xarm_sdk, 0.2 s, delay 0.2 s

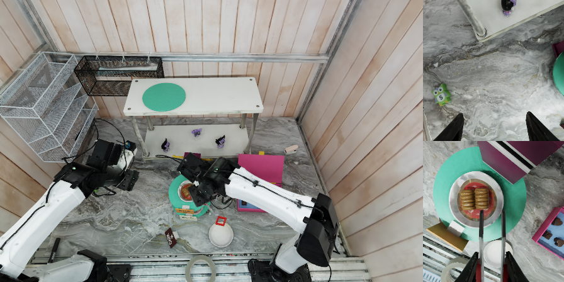R 213 -45 184, 27 15 -95, 48 -88 0, 31. L 284 225 203, 52 -5 -85, -34 -93 -16, 69. Camera -118 -57 882, 63 -2 -78, -2 -100 1
right.set_servo_cartesian([212.6, -45.5, 184.1, 179.8, -18.1, 28.9])
right.set_gripper_position(281)
left.set_servo_cartesian([283.7, 224.6, 202.7, -169.6, -30.2, -25.5])
left.set_gripper_position(634)

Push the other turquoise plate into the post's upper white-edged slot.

right.set_servo_cartesian([211.9, -105.8, 198.6, 181.9, -18.6, 20.5])
right.set_gripper_position(96)
left.set_servo_cartesian([308.5, 210.8, 232.2, -153.0, -33.4, -41.7])
left.set_gripper_position(645)
